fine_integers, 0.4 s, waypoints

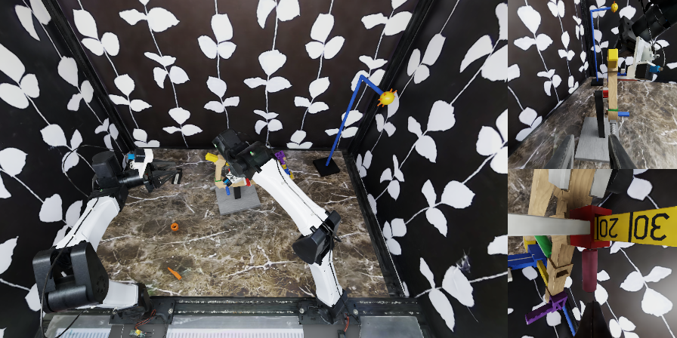R 411 -60 317, 76 -23 -60, 57 68 46, 0. L 367 217 302, 40 -91 -7, -91 -40 -10, 32. Camera -118 -48 892, 64 -1 -77, 0 -100 1
41114,-6024,31744,9818,19971,1800,0,36685,21714,30243,15360,-11137,15350,3229

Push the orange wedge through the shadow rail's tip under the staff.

38594,-6716,32543,10477,21376,3102,0,34539,22769,26276,19079,-7801,14342,3232
